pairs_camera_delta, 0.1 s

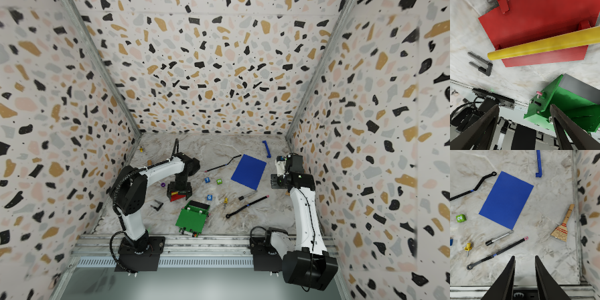R 250 154 770, -4 20 98, 100 1 4, 30. L -240 251 816, -24 84 50, 95 9 30, 77. Camera 872, 4 -64 -76

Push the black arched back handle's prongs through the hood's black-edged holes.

R: position x=+0 y=+0 z=+0 grip=+1 | L: position x=-20 y=-1 z=-1 rotation rx=+10.9 ry=-10.1 rz=-5.8 grip=+1
